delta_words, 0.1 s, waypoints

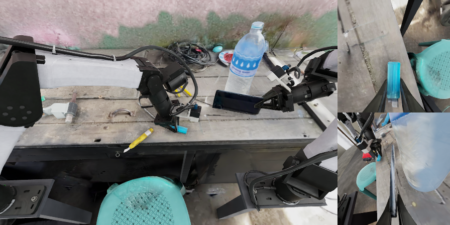R 326 400 374, -89 46 6, 24 36 90, 9. L 28 460 315, 39 91 -13, -27 -2 -96, 23. Camera 483, 0 77 64, 100 -1 0

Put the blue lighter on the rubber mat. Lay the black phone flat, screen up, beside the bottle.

R right 2 up 1 tipaway 0 close 7 L left 2 up 29 tipaway 1 ccw 1 tipright 2 close 8
